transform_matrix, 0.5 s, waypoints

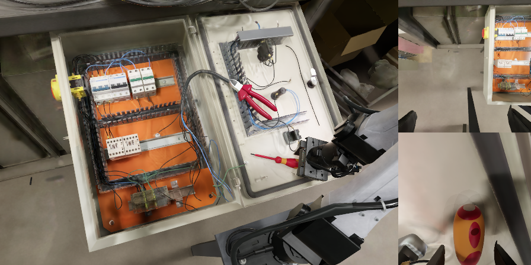R 162 -428 -146, 17 4 -98, -88 46 -13, 48. L 278 275 318, 47 1 -88, -2 -100 -2, 92. Camera 56 1 549, 34 -25 -91, -30 -94 15
right matrix: -0.446 -0.878 0.170 0.162 -0.888 0.459 0.039 -0.428 -0.112 -0.134 -0.985 -0.146; gripper: 0.048
left matrix: 0.880 -0.016 0.474 0.278 -0.024 -1.000 0.012 0.275 0.474 -0.022 -0.880 0.318; gripper: 0.092

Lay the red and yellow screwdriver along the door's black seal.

right matrix: -0.447 -0.878 0.169 0.164 -0.887 0.459 0.041 -0.428 -0.113 -0.132 -0.985 -0.154; gripper: 0.014
left matrix: 0.880 -0.017 0.475 0.278 -0.025 -1.000 0.012 0.275 0.474 -0.023 -0.880 0.319
